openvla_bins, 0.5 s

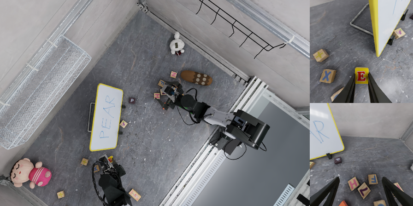R 35 -58 1129, -79 -45 42, 52 -85 7, 93. L -216 289 1146, -30 -53 80, 89 -46 3, 27. Camera 1210, 0 -8 -100

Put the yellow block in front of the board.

128 128 128 128 128 128 255 165 111 122 128 127 107 64
